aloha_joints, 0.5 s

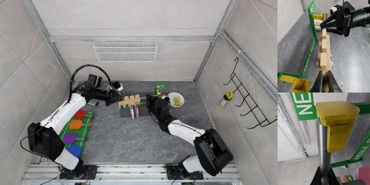R joints 31 81 39 32 8 95, 392 -99 220, 91 37 -18, -20 -1 -98, 12. L joints -18 92 83 -42 44 40, 346 66 263, 21 -81 -55, -97 -25 0, 10. Camera -128 -44 890, 64 0 -77, 0 -100 0
[-0.322, 1.598, 1.442, -0.725, 0.776, 0.702, 0.10, 0.542, 1.419, 0.676, 0.561, 0.144, 1.666, 0.13]

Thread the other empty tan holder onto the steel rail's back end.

[-0.346, 1.619, 1.463, -0.710, 0.763, 0.681, 0.00, 0.542, 1.419, 0.676, 0.562, 0.145, 1.670, 0.00]
